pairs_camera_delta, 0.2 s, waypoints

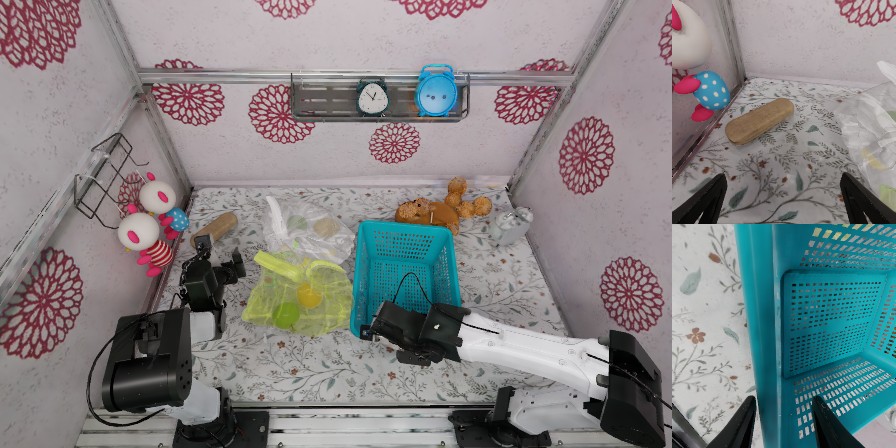R 168 255 790, 4 25 97, 10 -96 24, 45. L -314 82 917, -16 -54 83, 98 -15 10, 92. Camera 885, 0 -63 -78

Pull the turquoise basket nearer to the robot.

R: position x=+4 y=+10 z=+5 rotation rx=-1.6 ry=+0.0 rz=-0.3 grip=-8
